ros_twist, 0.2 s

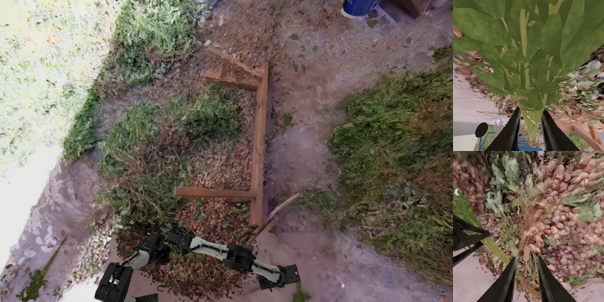R 255 82 150, 18 14 -97, 50 -86 -3, 32. L 205 186 78, -8 -41 -91, 99 -15 -2, 30. Camera 70 -101 1520, 44 -8 -89, -18 -98 0

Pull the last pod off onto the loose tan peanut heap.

right_twist: {linear: {x: 0.000, y: -0.001, z: 0.001}, angular: {x: 0.02, y: -0.02, z: 0.00}}
right_gripper: {position: 0.032}
left_twist: {linear: {x: 0.000, y: 0.000, z: 0.000}, angular: {x: 0.00, y: 0.00, z: 0.00}}
left_gripper: {position: 0.000}
